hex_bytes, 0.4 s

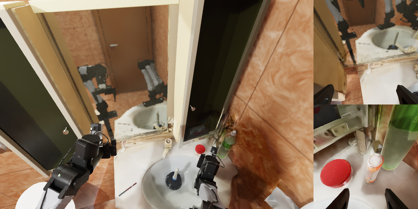R 298 809 366, 43 50 75, 87 -3 -49, 53. L -246 578 342, -3 54 84, 100 1 3, 92. Camera 895, -1 71 71, 100 1 0

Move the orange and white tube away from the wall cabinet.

8218448177CB7FB8286ED800800800800800800000
